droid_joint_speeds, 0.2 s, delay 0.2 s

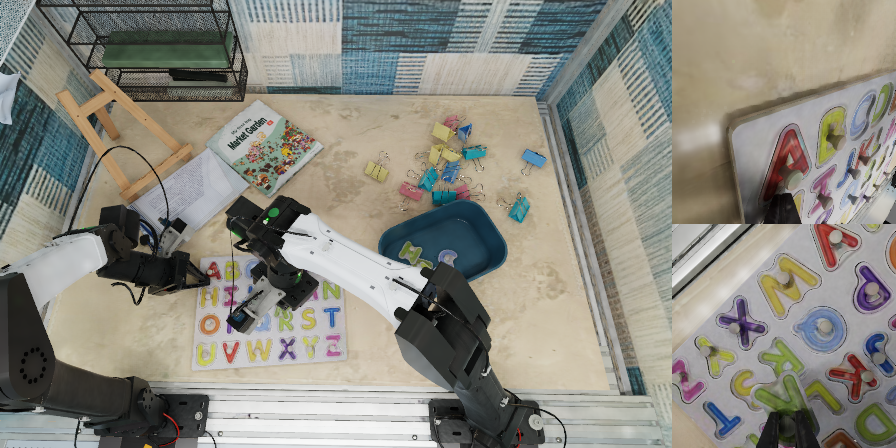R joints 55 125 109 -76 -19 -87, 192 67 84, -30 15 -94, 61 79 -7, 8. L joints 11 97 47 -45 39 9, 249 244 18, 3 -64 -77, 6 -76 64, 0. Camera 47 -41 791, 40 2 -92, 2 -100 -1

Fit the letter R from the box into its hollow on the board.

[0.01, 0.13, 0.05, -0.01, 0.03, -0.20, 0.99, 0.02, 0.01, 0.01, -0.01, 0.00, 0.02, 1.00]
